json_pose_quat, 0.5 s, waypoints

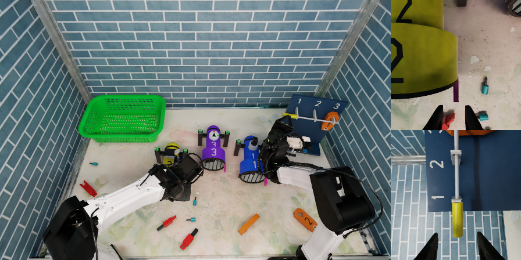R 468 -308 216, 83 -55 0, 0 0 -100, 48. L 241 109 96, 33 -2 -94, -8 -100 -1, 25. Camera -106 45 886, 63 0 -78, -1 -100 0
{"right": {"position": [0.468, -0.308, 0.216], "rotation": [0.335, -0.335, 0.624, -0.621], "gripper": 0.048}, "left": {"position": [0.241, 0.109, 0.096], "rotation": [0.001, 0.985, -0.042, 0.169], "gripper": 0.025}}

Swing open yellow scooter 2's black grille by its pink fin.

{"right": {"rotation": [0.334, -0.338, 0.625, -0.620], "gripper": 0.047}, "left": {"position": [0.253, 0.107, 0.072], "rotation": [-0.001, 0.984, -0.041, 0.174], "gripper": 0.024}}
